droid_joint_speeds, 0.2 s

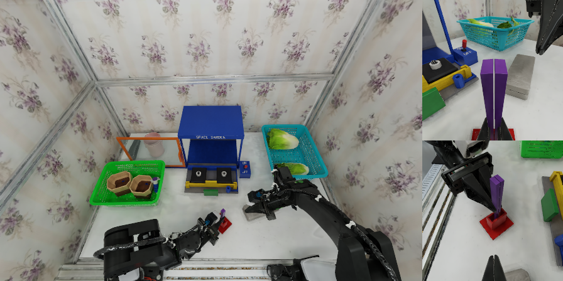R joints 11 80 49 -54 -54 -82, 199 -130 142, -8 81 -58, 100 9 -1, 0. L joints -70 104 15 77 -22 -4, 188 -22 90, 68 -71 -18, -73 -68 -2, 9. Camera -60 -4 860, 66 2 -75, 0 -100 -3

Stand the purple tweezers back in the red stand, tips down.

[0.00, 0.00, 0.00, 0.00, 0.00, 0.00, 1.00, -0.01, 0.00, -0.01, 0.01, -0.01, 0.00, 1.00]
